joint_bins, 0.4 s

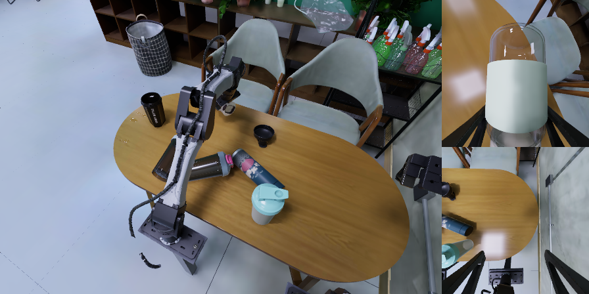R joints -13 77 98 -83 -5 -12, 276 -282 315, 48 -1 -88, 1 -100 2, 93. L joints 5 139 128 -53 -19 -57, 564 343 94, 37 36 -86, 88 -43 20, 80. Camera -119 3 714, 56 28 -78, 46 -89 0

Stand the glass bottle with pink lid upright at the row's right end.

128 128 128 128 128 128 255 123 123 156 81 162 113 150
